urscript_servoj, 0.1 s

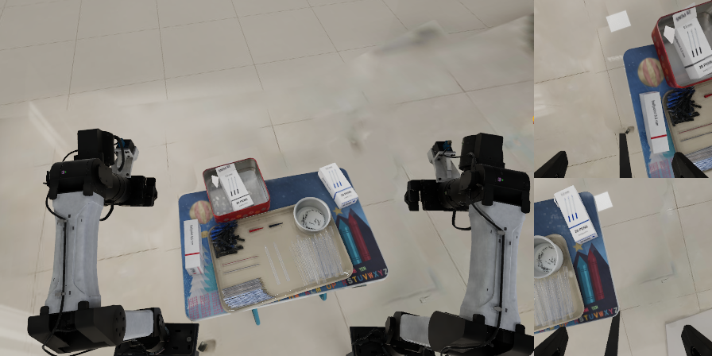R joints -13 77 97 -85 -6 -12, 272 -355 299, 43 1 -90, 1 -100 -1, 95. L joints 9 78 94 -82 5 7, 281 337 282, 40 -3 -92, -1 -100 3, 82. Camera -124 13 966, 56 1 -83, 2 -100 0
servoj([-0.2298, 1.3493, 1.6893, -1.4761, -0.1049, -0.2181]) # right
rq_move(0) # right
servoj([0.1490, 1.3638, 1.6364, -1.4387, 0.0904, 0.1307]) # left
rq_move(33) # left

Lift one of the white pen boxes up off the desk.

servoj([0.0455, 1.4181, 1.5868, -1.4360, 0.0164, -0.0387]) # left
rq_move(36) # left
